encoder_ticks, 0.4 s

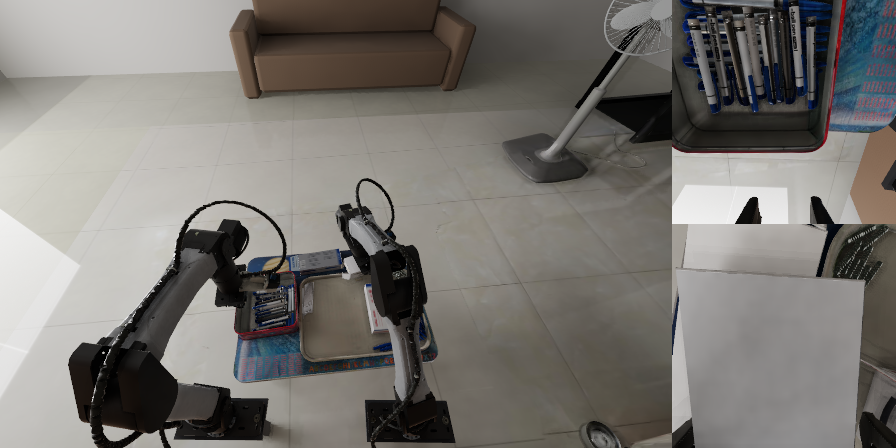R joints 17 130 108 -69 20 87, 428 -155 55, 7 -33 -94, -94 -35 5, 86. L joints -7 84 75 -81 0 73, 242 203 162, -1 0 -100, -99 -17 1, 30. Camera -53 -47 824, 64 0 -76, 1 -100 1
2247,3532,3273,1258,2273,3038,86,1970,3009,2896,1129,2046,2884,30

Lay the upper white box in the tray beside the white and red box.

2246,3515,3254,1291,2268,3020,86,1970,3009,2896,1129,2046,2884,30
